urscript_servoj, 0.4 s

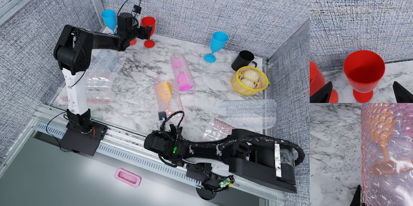R joints 90 84 21 7 49 46, 127 -45 40, 76 37 -54, 46 -89 4, 2. L joints -9 121 79 25 0 0, 604 210 170, 95 -15 -27, -15 -99 0, 92. Camera -91 -80 710, 41 13 -90, 30 -95 0
servoj([1.5791, 1.4725, 0.3622, 0.1240, 0.8521, 0.8106]) # right
rq_move(249) # right
servoj([-0.1543, 2.1062, 1.3811, 0.4447, -0.0067, -0.0038]) # left
rq_move(1) # left

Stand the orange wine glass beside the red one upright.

servoj([1.6276, 1.4455, 0.5426, -0.1265, 0.8542, 0.8836]) # right
rq_move(255) # right
servoj([-0.1526, 1.9794, 1.2777, 0.4023, 0.0026, 0.0010]) # left
